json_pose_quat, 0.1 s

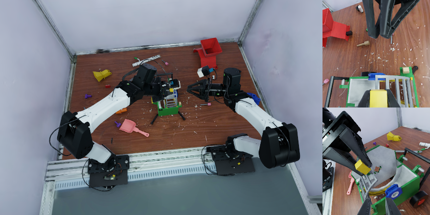R 260 -116 214, 31 92 -23, 88 -37 -31, 16. L 262 -22 206, 27 -73 -63, -94 -4 -35, 15. Camera -199 45 936, 46 -2 -89, -9 -100 -2
{"right": {"position": [0.260, -0.116, 0.214], "rotation": [0.439, -0.701, -0.350, -0.440], "gripper": 0.016}, "left": {"position": [0.262, -0.022, 0.206], "rotation": [0.158, 0.602, -0.674, 0.399], "gripper": 0.015}}

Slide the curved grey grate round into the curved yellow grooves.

{"right": {"rotation": [0.438, -0.701, -0.351, -0.441], "gripper": 0.017}, "left": {"gripper": 0.027}}
